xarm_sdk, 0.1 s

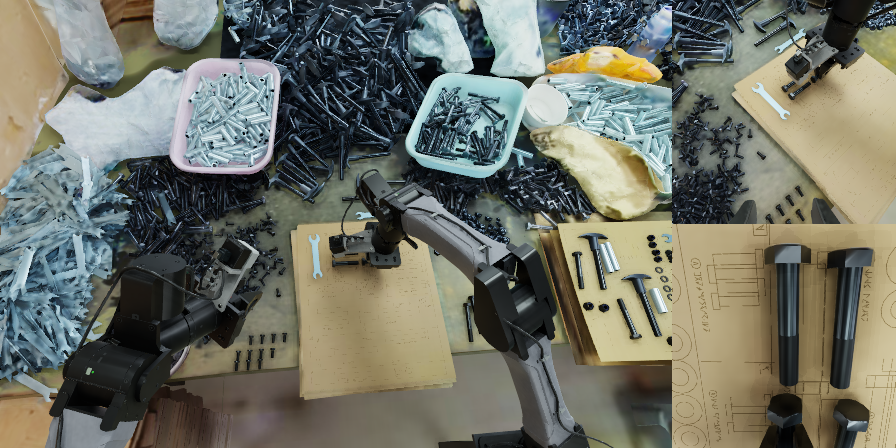R 405 -60 29, -2 18 -98, 100 -1 -2, 9. L 268 175 268, 55 -49 -68, -66 -75 0, 34. Camera 46 48 870, 48 -3 -88, -8 -100 -1
right.set_servo_cartesian([405.0, -59.5, 28.5, -178.9, -10.6, 89.3])
right.set_gripper_position(83)
left.set_servo_cartesian([267.8, 175.4, 268.4, 179.8, -47.4, -41.4])
left.set_gripper_position(311)

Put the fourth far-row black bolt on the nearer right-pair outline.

right.set_servo_cartesian([405.3, -59.8, 28.5, -179.0, -10.5, 89.3])
right.set_gripper_position(187)
left.set_servo_cartesian([267.7, 175.5, 268.3, 179.9, -47.3, -41.5])
left.set_gripper_position(315)
